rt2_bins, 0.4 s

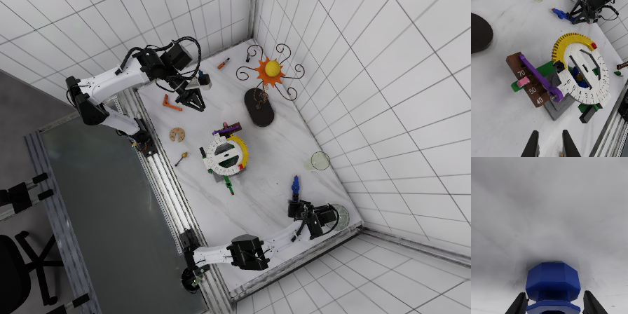R 523 -319 20, 19 31 -93, -85 52 1, 50. L 323 210 241, 31 -73 -61, -58 -65 48, 21. Camera 297 -149 976, 8 16 -98, 89 -45 0

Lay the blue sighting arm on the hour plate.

0 127 128 128 128 127 129 255 128 128 128 128 128 128 203
